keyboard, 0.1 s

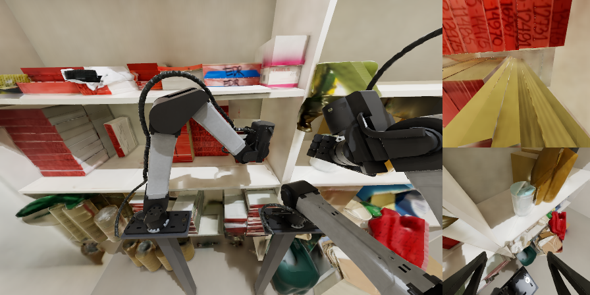R 336 212 310, 50 52 69, 79 5 -61, 93. L 117 242 550, -9 4 100, 5 -100 5, 47. Camera 443, -1 50 86, 100 2 0

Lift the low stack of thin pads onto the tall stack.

L> f7 x42
